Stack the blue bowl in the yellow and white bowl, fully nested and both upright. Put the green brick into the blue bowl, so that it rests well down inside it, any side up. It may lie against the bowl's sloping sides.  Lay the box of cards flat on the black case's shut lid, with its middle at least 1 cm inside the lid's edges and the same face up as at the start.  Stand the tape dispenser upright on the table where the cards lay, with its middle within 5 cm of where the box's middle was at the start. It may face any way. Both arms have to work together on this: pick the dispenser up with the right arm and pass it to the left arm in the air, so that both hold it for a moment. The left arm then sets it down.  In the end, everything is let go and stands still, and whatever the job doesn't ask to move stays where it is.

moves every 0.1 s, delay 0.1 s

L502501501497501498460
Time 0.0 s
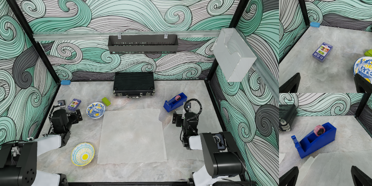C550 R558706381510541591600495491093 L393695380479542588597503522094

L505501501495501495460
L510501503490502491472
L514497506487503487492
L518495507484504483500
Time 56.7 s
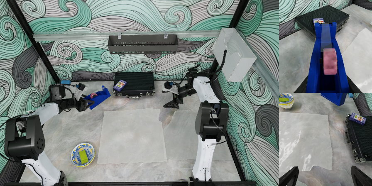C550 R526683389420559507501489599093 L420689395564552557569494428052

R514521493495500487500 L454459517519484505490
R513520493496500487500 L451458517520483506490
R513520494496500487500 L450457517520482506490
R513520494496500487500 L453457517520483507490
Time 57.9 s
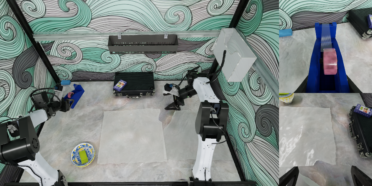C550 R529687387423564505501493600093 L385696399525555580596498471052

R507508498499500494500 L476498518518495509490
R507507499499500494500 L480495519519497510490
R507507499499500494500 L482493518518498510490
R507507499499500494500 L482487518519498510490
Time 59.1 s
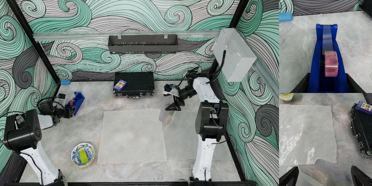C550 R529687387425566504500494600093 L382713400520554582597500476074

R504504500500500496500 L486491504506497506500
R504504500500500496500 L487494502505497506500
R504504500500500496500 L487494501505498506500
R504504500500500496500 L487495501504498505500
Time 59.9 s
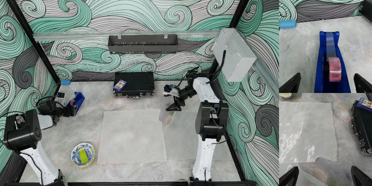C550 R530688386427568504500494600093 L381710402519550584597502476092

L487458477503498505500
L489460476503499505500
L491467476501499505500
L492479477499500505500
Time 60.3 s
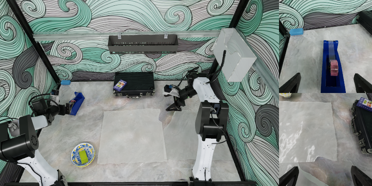C550 R530689386427568504500494600093 L379697398518547587598504478092

L493487477497500504500
L493488480498500504500
L493489482499499505500
L493493486500500505500
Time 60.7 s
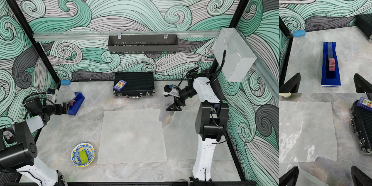C550 R531689386427568504500494600093 L379691393518548586598503478092

L493494488500500505500
L492495488500499505500
L492493488500499506500
L492489489501499506500
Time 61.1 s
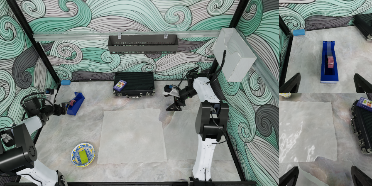C550 R531689386427568504500494600093 L379689391518549585598502478092

L492489489502499506500
L491490490502499506500
L491493492502500506500
L492496493501500506500
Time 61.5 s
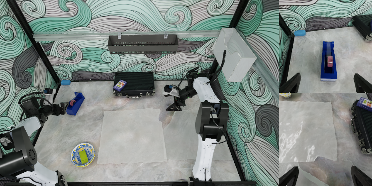C550 R531689386427568504500494600093 L379687390518549585598502478092

L492497494501500506500
L492496495502499506500
L491495496503499506500
L491494496503499506500
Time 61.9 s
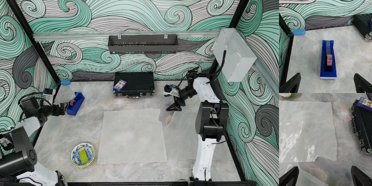C550 R531689386427568504500494600093 L379687389519550585598501478092

L491494497503499506500
L491494497503499506500
L491494496503499506500
L491494496503499506500
L491494496503499506500
L491494496503499506500
L492494497503499506500
L493495497502500506500
L496498498502500505500
L496500499501500504500
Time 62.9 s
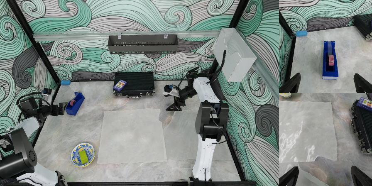C550 R531689386427568504500494600093 L377686388517549585597504478092

L496500499501499503500
L496500499
L496500499
L496500499
L496500499
L496500499
L496499499
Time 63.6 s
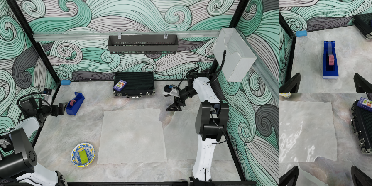C550 R531689386427568504500494600093 L378686388517549585597505478092

L496499500
L496499500
L497499500
L496499500
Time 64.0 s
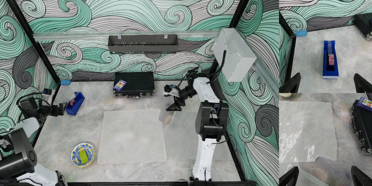C550 R531689386427568504500494600093 L377686388517549585597505478092

L496499500
L497498500
L496498500
L496498500
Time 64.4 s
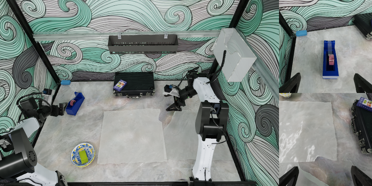C550 R531689386427568504500494600093 L377686388517549585597505478092

L497499500
L496499500
L496499500
L496498500
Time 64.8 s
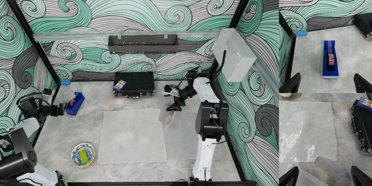C550 R531689386427568504500494600093 L377686388517549585597505478092

done
